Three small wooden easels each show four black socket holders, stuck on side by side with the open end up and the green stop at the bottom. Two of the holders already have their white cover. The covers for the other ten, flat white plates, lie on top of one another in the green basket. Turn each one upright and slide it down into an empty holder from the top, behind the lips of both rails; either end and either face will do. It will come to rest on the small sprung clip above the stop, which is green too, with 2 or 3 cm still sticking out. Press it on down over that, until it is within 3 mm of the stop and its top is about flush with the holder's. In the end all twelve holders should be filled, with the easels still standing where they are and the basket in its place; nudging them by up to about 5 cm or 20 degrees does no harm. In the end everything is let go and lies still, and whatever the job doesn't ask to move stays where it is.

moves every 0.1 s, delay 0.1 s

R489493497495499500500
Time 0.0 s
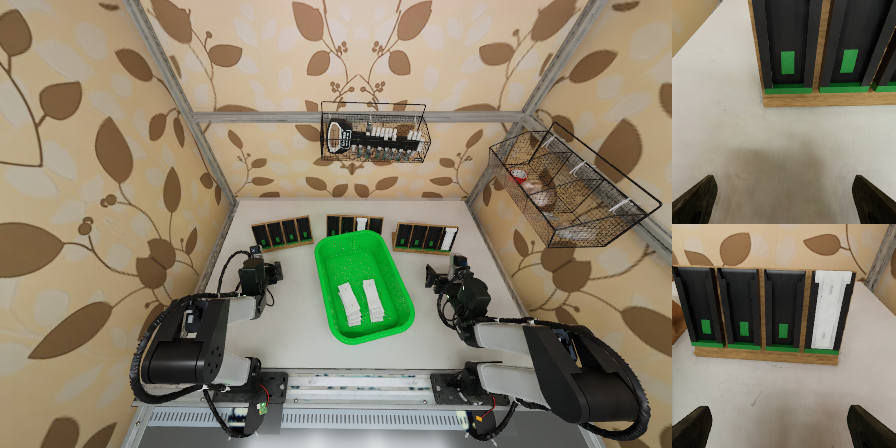C550 R591678349501531595600501498094 L430688356481556581598501522095

R478486494491498499500
R462472491485497499489
R455470488479498498489
R454481481470500497487
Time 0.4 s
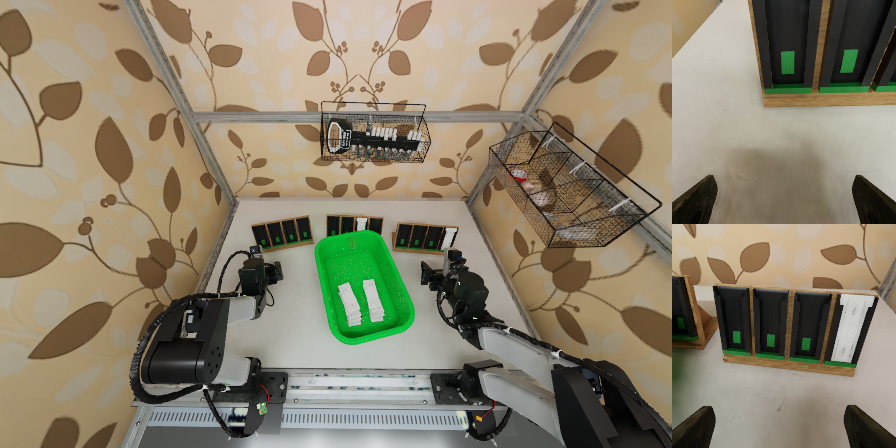C550 R581667349495533594600501505087 L430688356481556581598501522095

R459493475464502494492
R468504472464504493489
R476506473467505492492
R482507475472505492500
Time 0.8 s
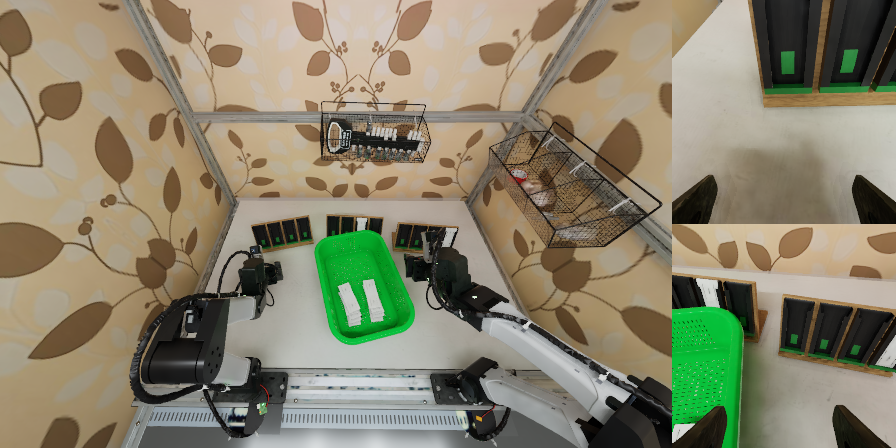C550 R561655347489555583599502512072 L430688356481556581598501522095

R480505476474504493493
R475500477476502494494
R478500480479502495500
R477506480479502494494
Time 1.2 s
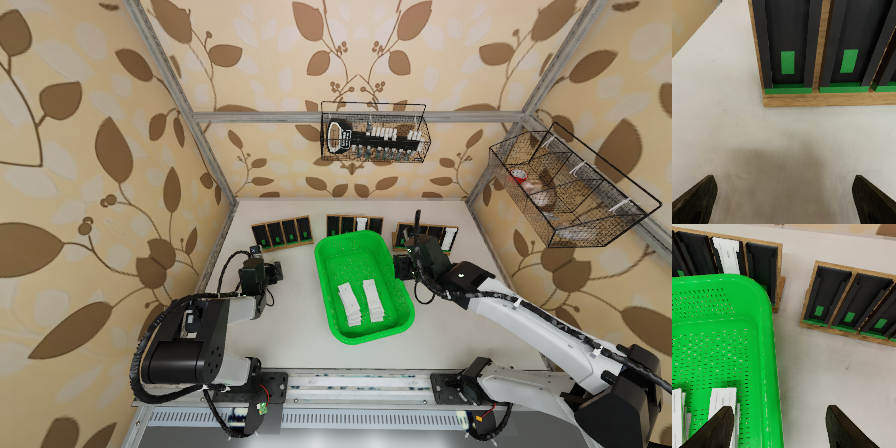C550 R550654342491573568599500513064 L430688356481556581598501522095

R475513479478501494494
R477514481480500495500
R479522481481500496500
R483527482482500497500
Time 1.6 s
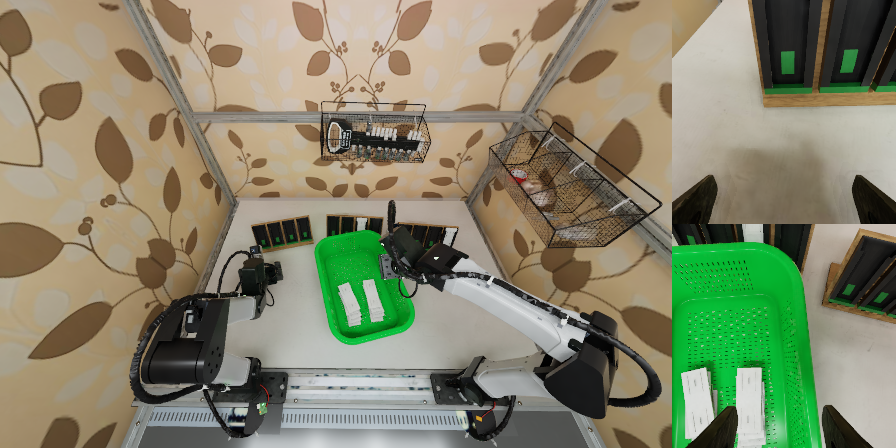C550 R540656339493584554599499514059 L430688356481556581598501522095

R482528483484499498500
R484524486486499498500
R488519488490499499500
R491515491493500500500
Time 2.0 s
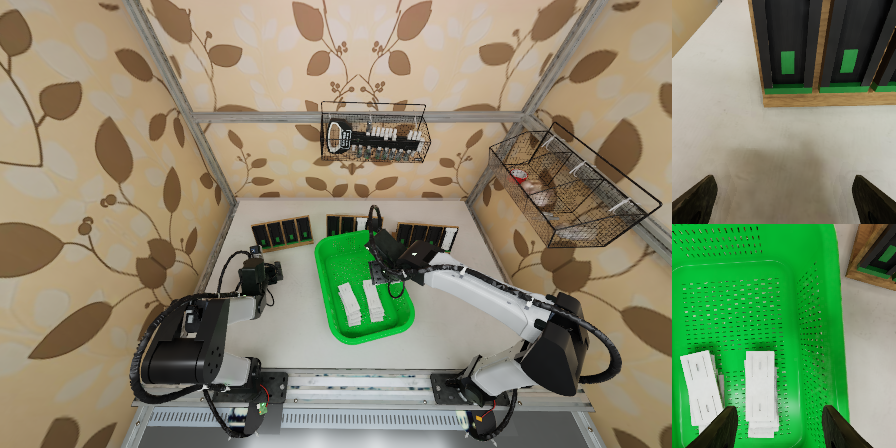C550 R535665336495591541599498515059 L430688356481556581598501522095

R493514492494500500500
R495514493495500499500
R495515494495499499500
R495514494495499499500
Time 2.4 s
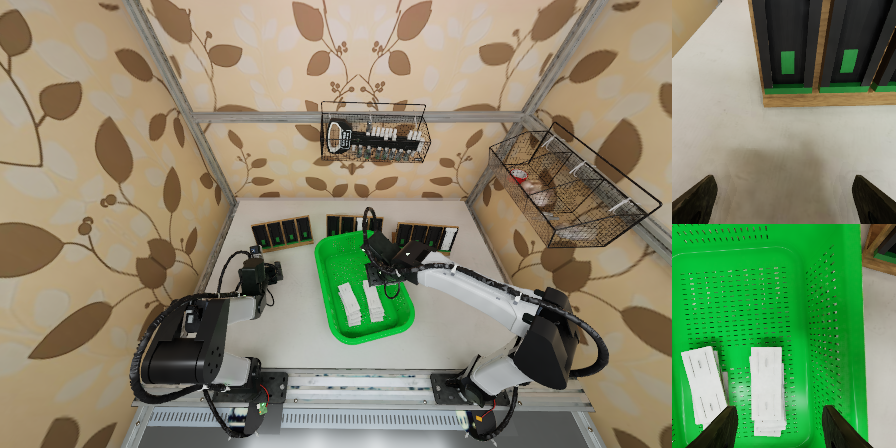C550 R533668335495593537599499515059 L430688356481556581598501522095

R495514494496499499500
R496515493496499499500
R497513493496499499500
R499512493496500499500
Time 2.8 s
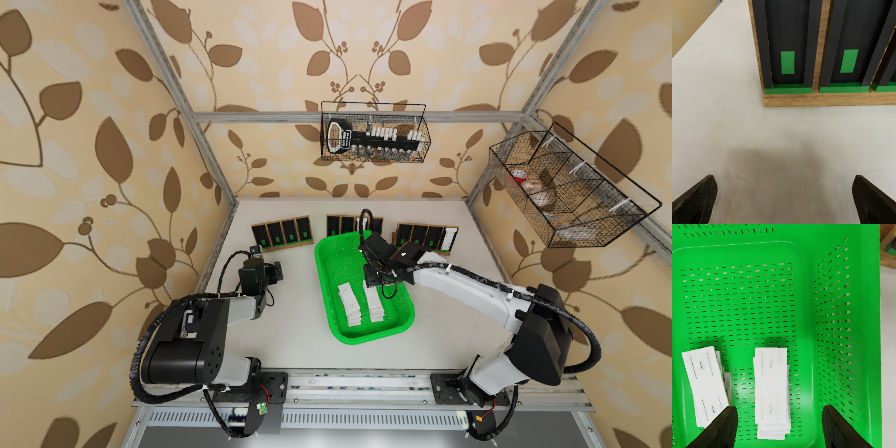C550 R532670335494593536599500516059 L430688356481556581598501522095

R500510494496500498500
R501509494497500498500
R501509494497500498500
R501508494497500498500
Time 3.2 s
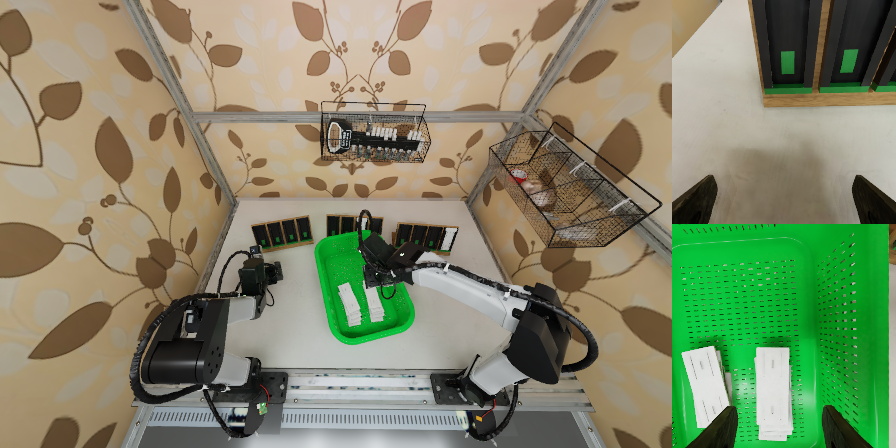C550 R531671335494593535599501516059 L430688356481556581598501522095

R501507494497500498500
R501506495
R502503496
R503502497
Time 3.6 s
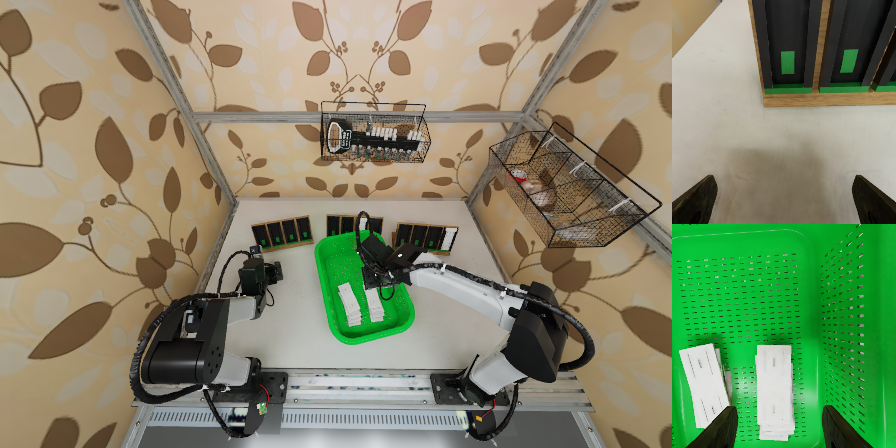C550 R531672334494594534599500516059 L430688356481556581598501522095

R503501498
R502501498
hold
hold
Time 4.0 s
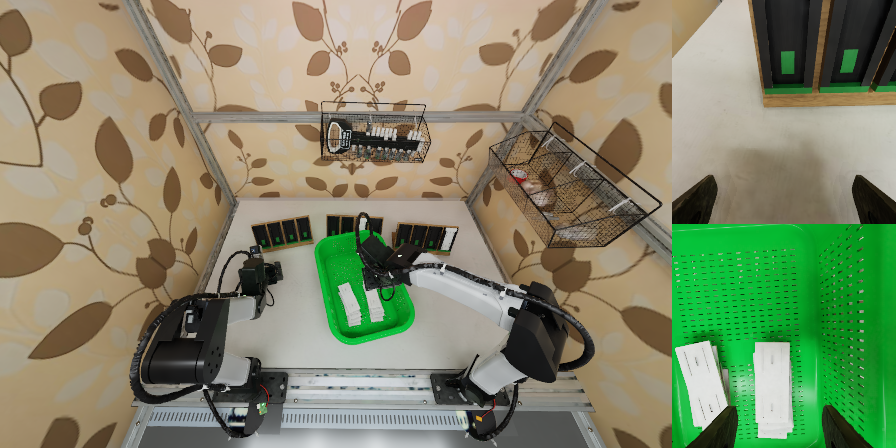C550 R531673334495594533599499516059 L430688356481556581598501522095

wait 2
R498507504
R495514508498500500500
R492525513
R490528516497501501500
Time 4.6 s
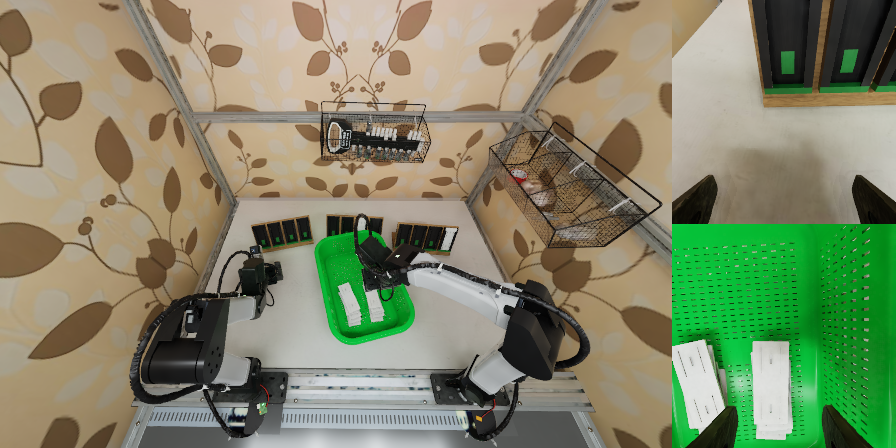C550 R531676333497595530599498516059 L430688356481556581598501522095

R489523518
R492514517
R493509516502501503500
R494507514502500503500
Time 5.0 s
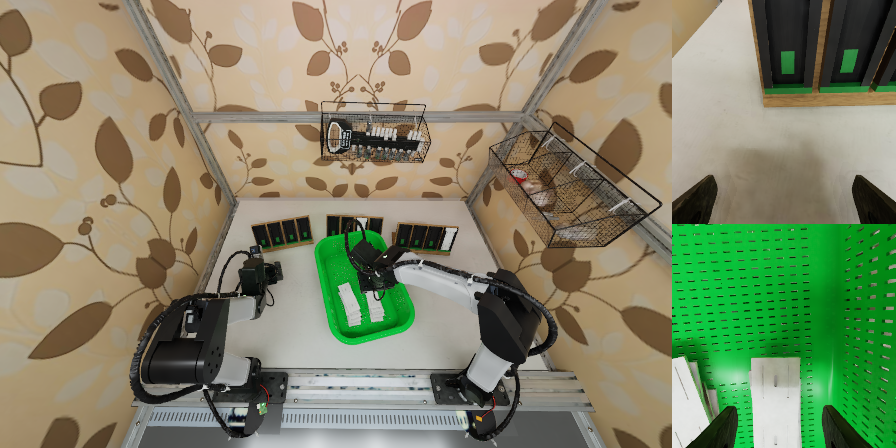C550 R529685335499597526599497516059 L430688356481556581598501522095

R495509513
R496508512
R497507511
R498508509
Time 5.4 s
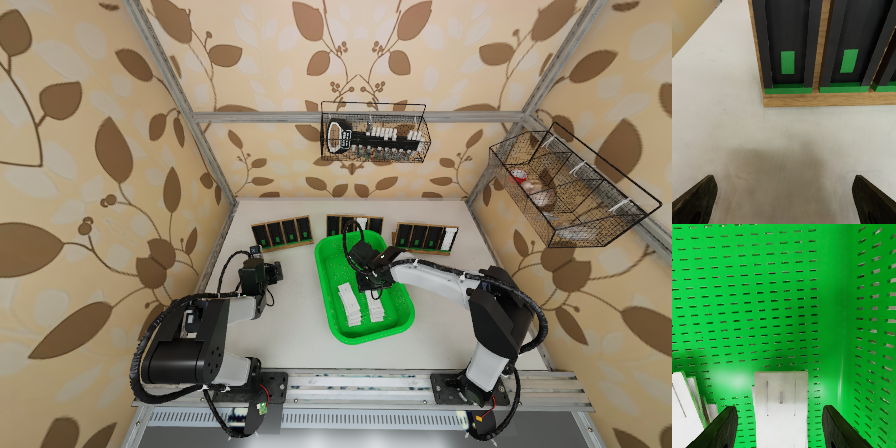C550 R528687337498597526599498515059 L430688356481556581598501522095

R499509508
R500510507
R500507508
R500503508
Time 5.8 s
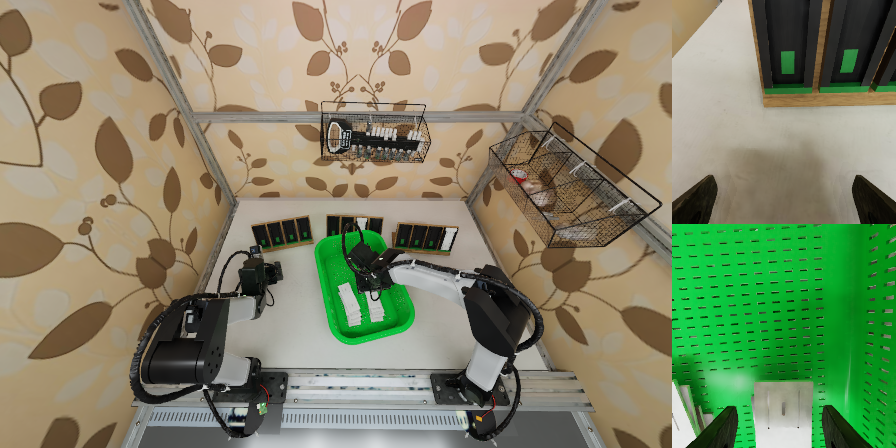C550 R528690337498597526599498515059 L430688356481556581598501522095

R499501508
R500500507
R500500507
R501501507
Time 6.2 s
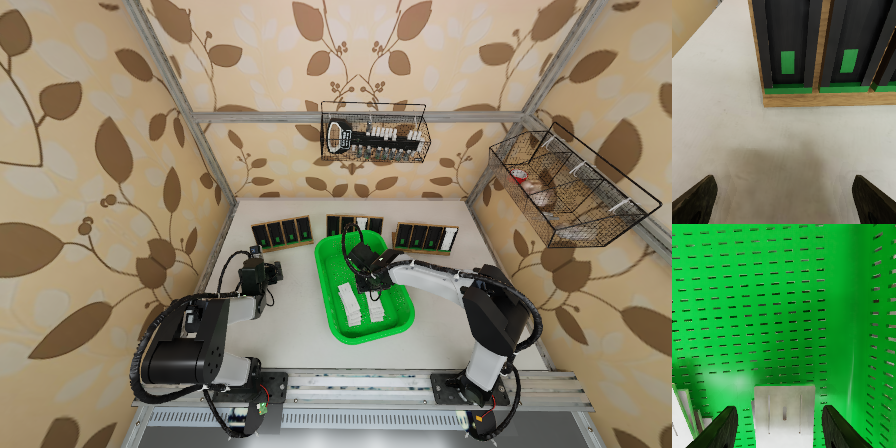C550 R528691338497596527599499515059 L430688356481556581598501522095

R501500506
R500500504
hold
hold
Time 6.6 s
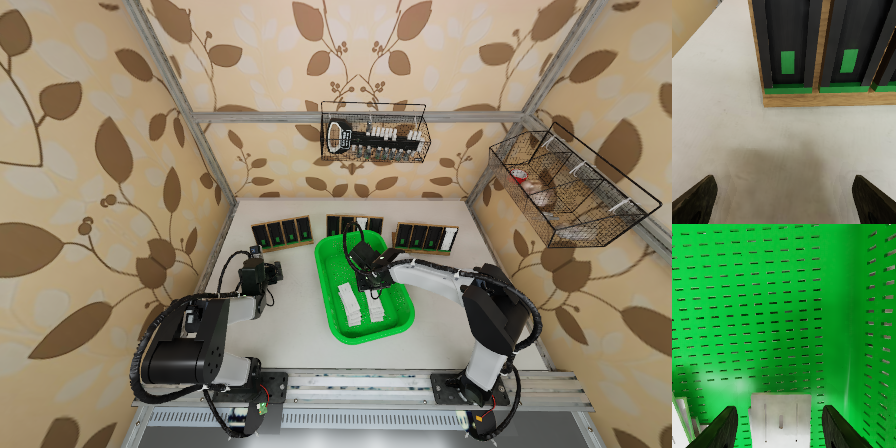C550 R528691339496596528599499515059 L430688356481556581598501522095

hold
hold
R500500500500501500475
R500500500500501500475
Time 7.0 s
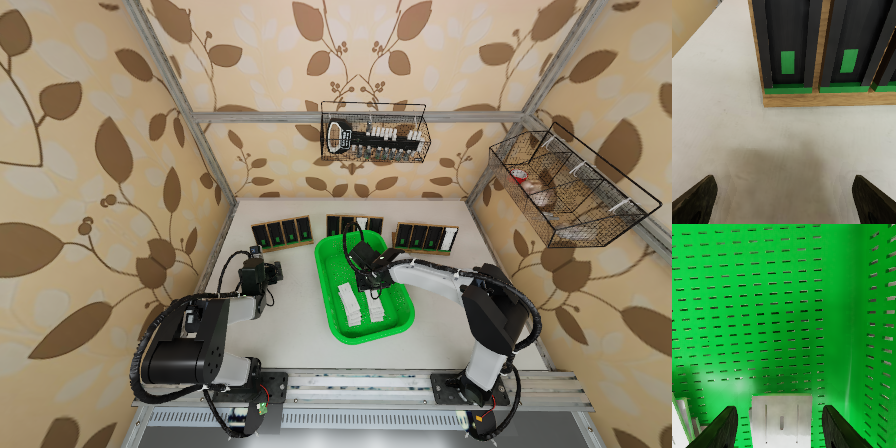C550 R528691339496596528599499516053 L430688356481556581598501522095

R500500500500501500487
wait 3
R500486500500500500507
R500473500
R501453501501501500500
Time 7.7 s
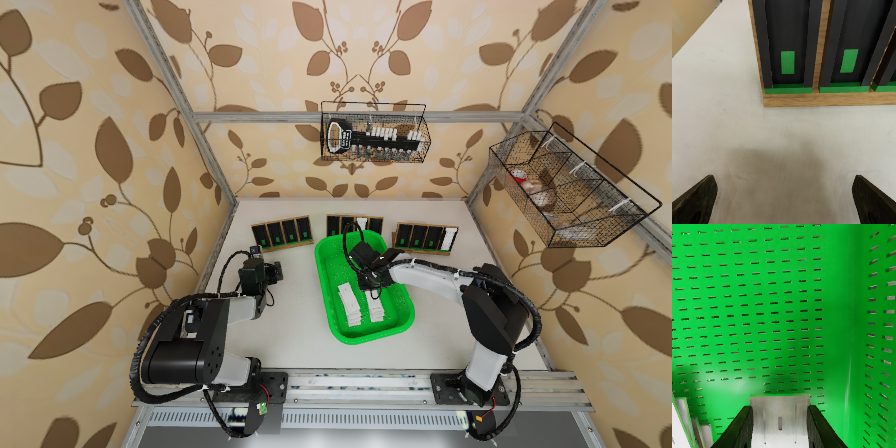C550 R528690339497596527599499516038 L430688356481556581598501522095

R503437502503501501500
R512427502506502501500
R522421501509503501500
R535433505512504500500
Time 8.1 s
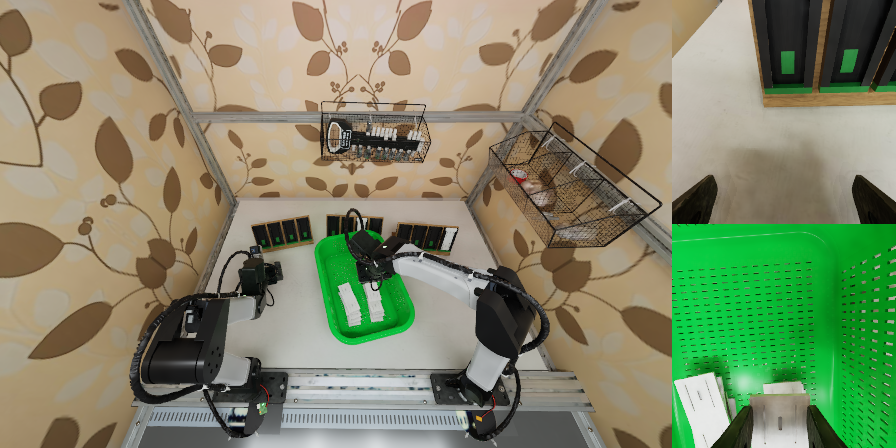C550 R527676341495596529599500515038 L430688356481556581598501522095

R544448509514505498500
R548462511515505497500
R536477507511503496500
R534481509513502497500
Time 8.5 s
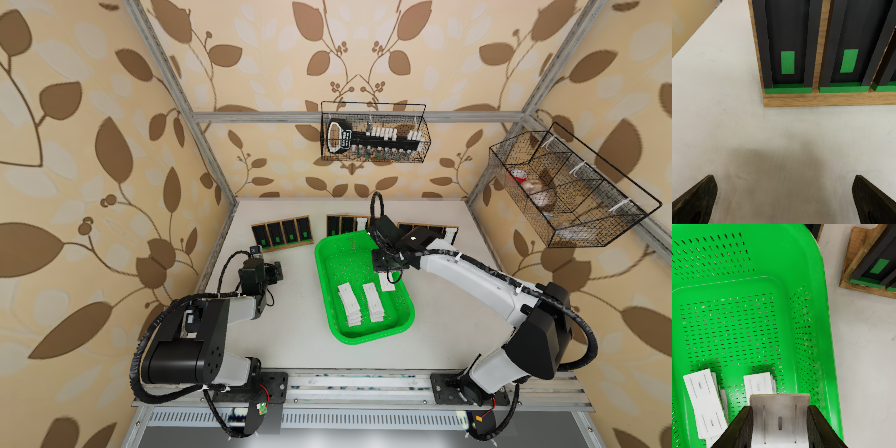C550 R538662343496592540600500509038 L430688356481556581598501522095

R535480514516502499500
R542477516518503500500
R532474517517503500500
R529474519519502501500
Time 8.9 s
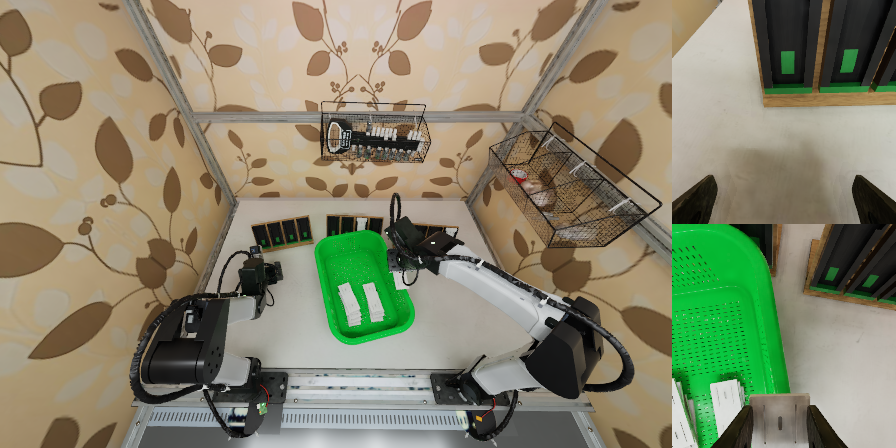C550 R550660345500588547600498505038 L430688356481556581598501522095

R531478519519502500500
R540480519520503500500
R530477518518502500500
R528474520519502500500
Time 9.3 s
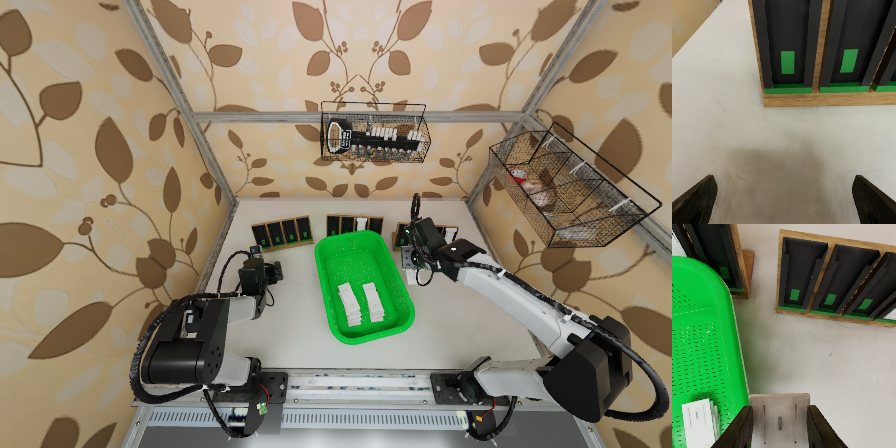C550 R561659348502582557600497501038 L430688356481556581598501522095

R530475521520502500500
R539477521521503500500
R529477517518502501500
R525474519520500501500
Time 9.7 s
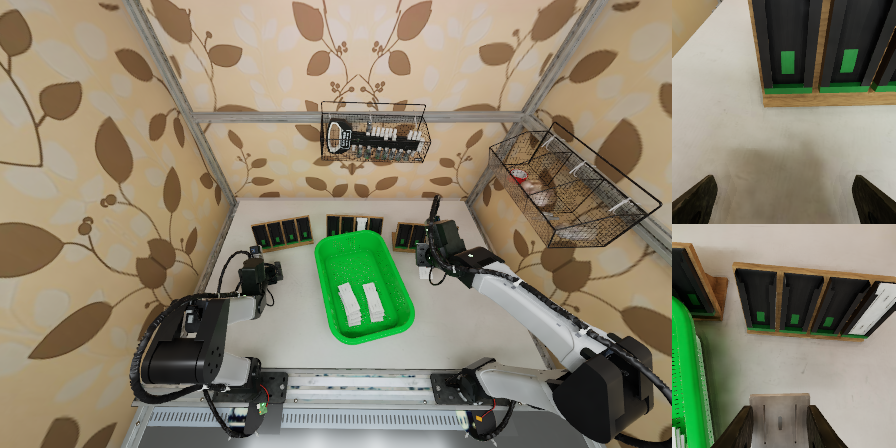C550 R573658352506575566600496495038 L430688356481556581598501522095

R522474519520499502500
R526476518520499502500
R524474517519500501500
R512473515517498501500
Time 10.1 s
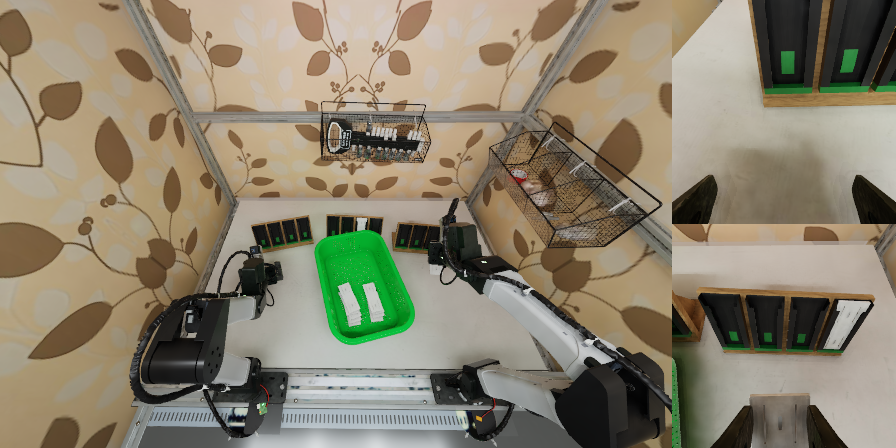C550 R582657356508568573600497492038 L430688356481556581598501522095

R508473514516498501500
R508475512515498501500
R509477510514499501500
R508477509513499501500
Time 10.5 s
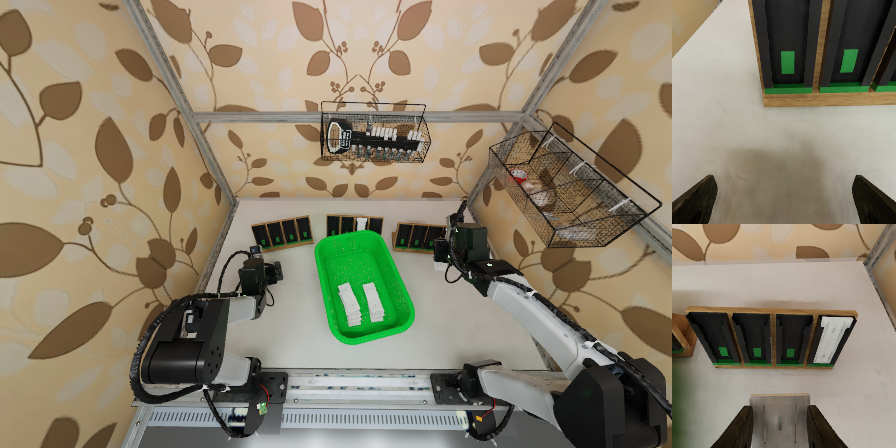C550 R587656358508563578600498491038 L430688356481556581598501522095

R507476509513499500500
R507476509513499500500
R507477508512499500500
R506477507512499500500
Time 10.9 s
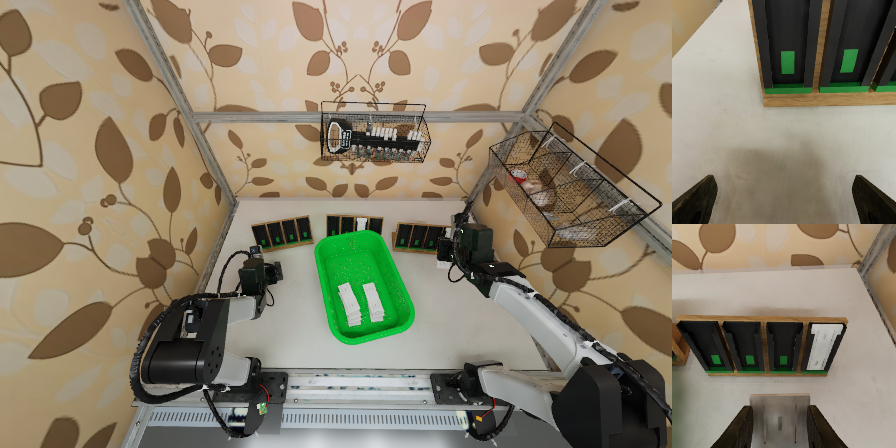C550 R590655360508560580600499490038 L430688356481556581598501522095

R503477506511499500500
R501478505510499500500
R500478504510499500500
R500478504509499500500
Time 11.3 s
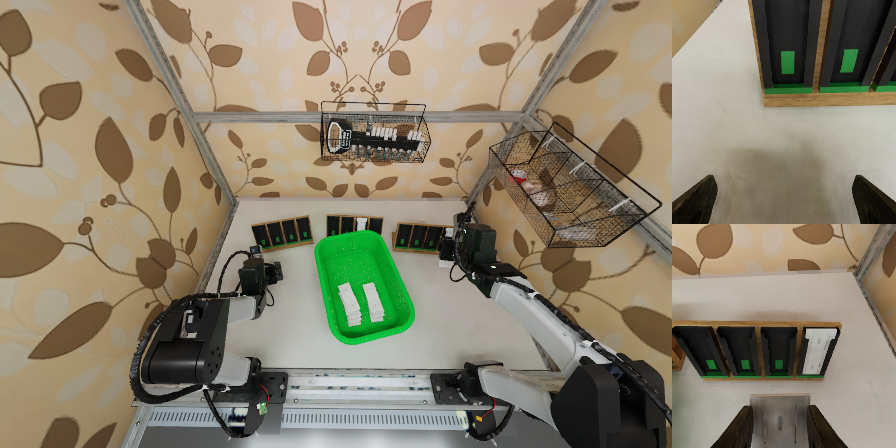C550 R591655360509558581599499490038 L430688356481556581598501522095

R500479504509499500500
R500479503509499500500
R500481503508499500500
R500488502505499500500
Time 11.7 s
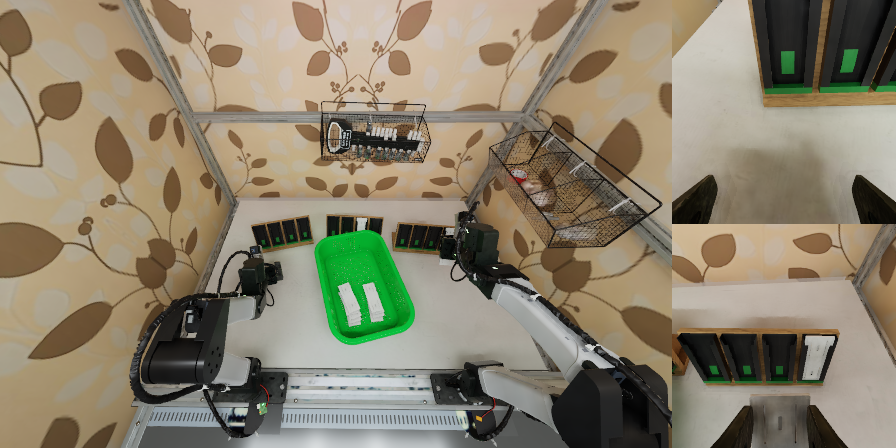C550 R591651361509554584600499490038 L430688356481556581598501522095

R500496502
hold
hold
R500502500
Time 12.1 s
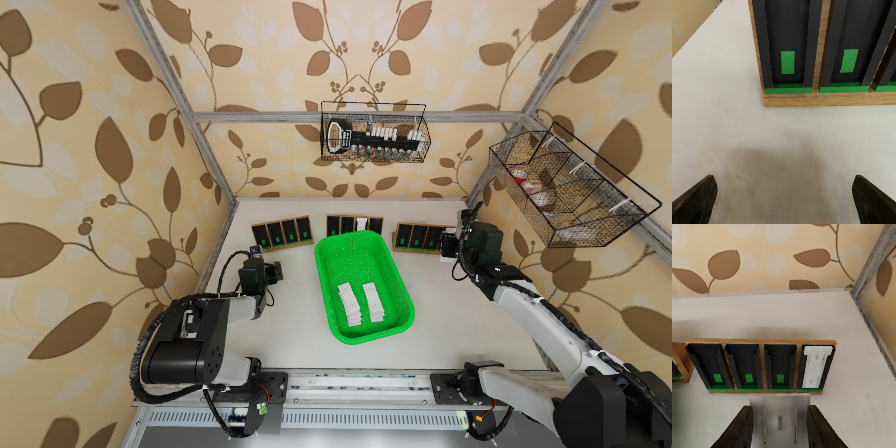C550 R591649361508551586600500491038 L430688356481556581598501522095

R500502500
R500502500
R500502500
R500502500
R500502500
R500502500
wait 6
R501495510505500500500
R502489521510501499500
R503482534516501499500
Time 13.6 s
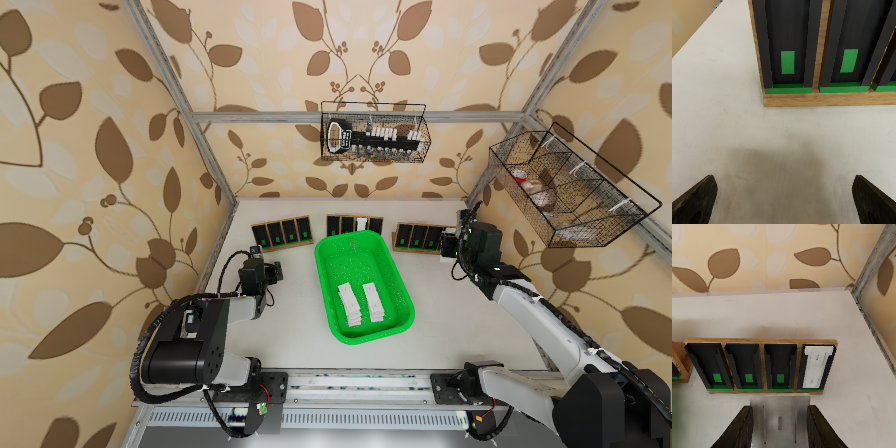C550 R591649362508551586600500491038 L430688356481556581598501522095

R504474541521500498500
R504471535520500498500
R504464537523500498500
R503459540526500498500
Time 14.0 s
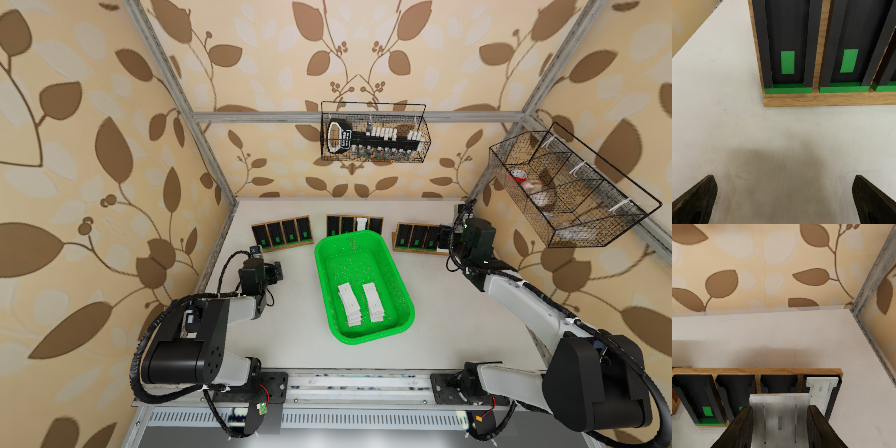C550 R592649372509541591600499490038 L430688356481556581598501522095

R502462535523500498500
R503460535524500498500
R502457532524500498500
R503457531524500499500
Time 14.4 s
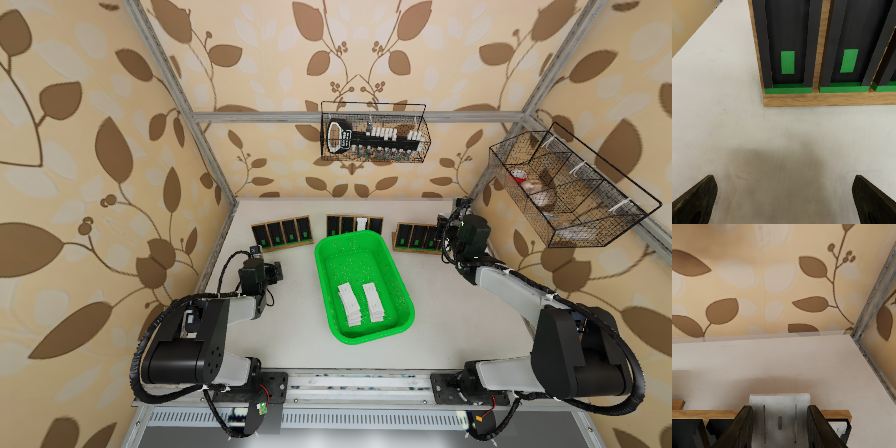C550 R593647382510528596599499490038 L430688356481556581598501522095

R502469523520499499500
R501478516516499499500
R500484511513499499500
R499487507510499499500
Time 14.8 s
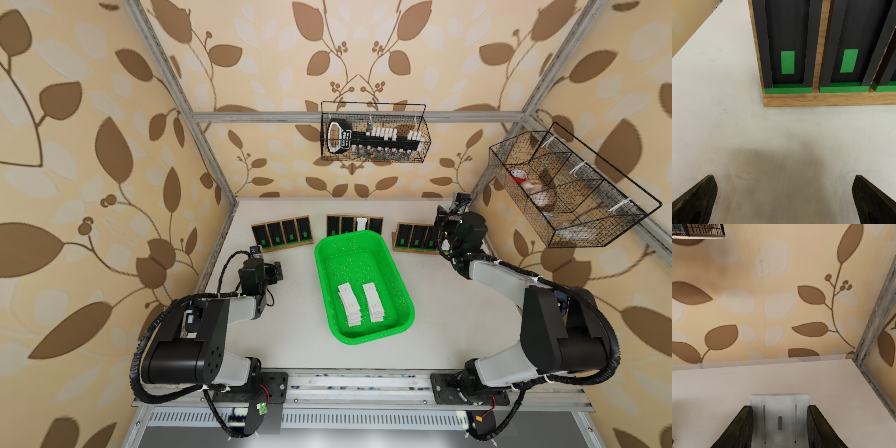C550 R594644389510515598599500490038 L430688356481556581598501522095

R500491504508500499500
R500495502507500500500
R500499501505500500500
R500504501504500500500
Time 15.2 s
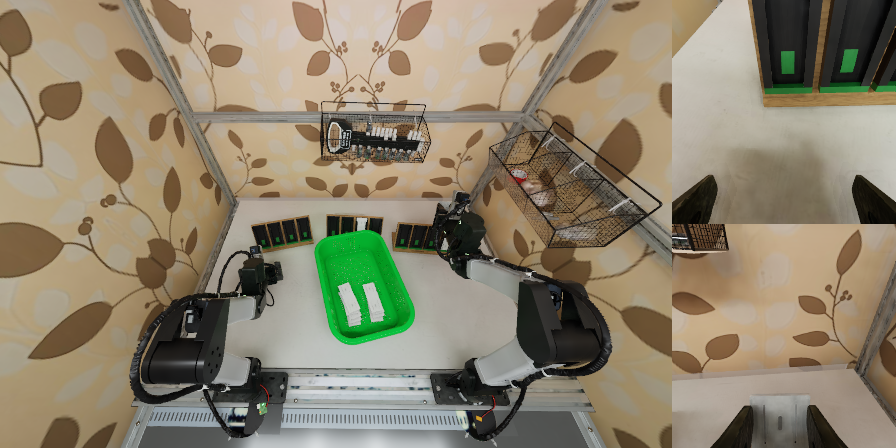C550 R594643390510510599600500490038 L430688356481556581598501522095

R500503500503500500500
R500500500503500500500
R500497500503500500500
R500495500503500500500
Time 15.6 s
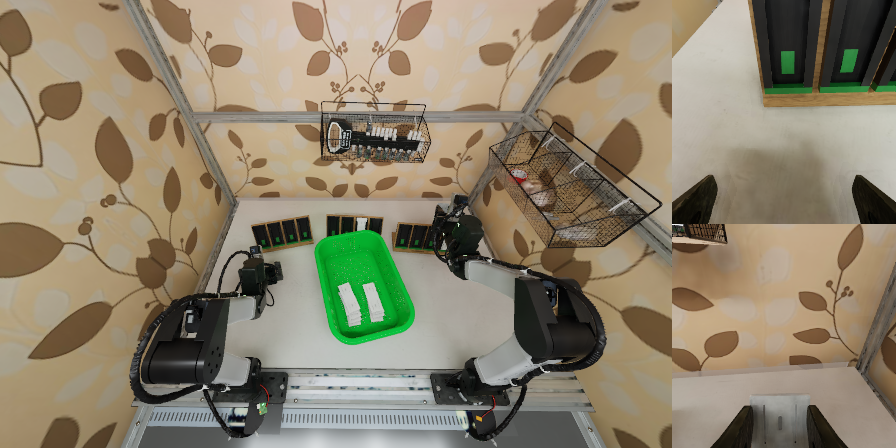C550 R594645390510510599600500490038 L430688356481556581598501522095

R500496500
R500496500
R500497500
hold
